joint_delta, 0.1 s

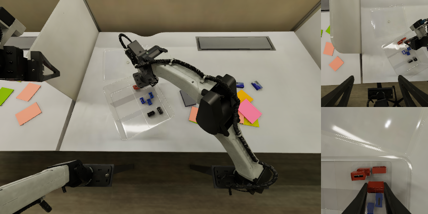R joints 45 147 137 -58 2 18, 420 95 48, 30 23 -93, 46 -89 -7, 34. L joints 12 77 97 -84 7 12, 275 348 296, 46 -2 -89, -3 -100 1, 94. Camera 57 5 554, 41 1 -91, 1 -100 -1

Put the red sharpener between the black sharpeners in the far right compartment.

R500526519498513484489
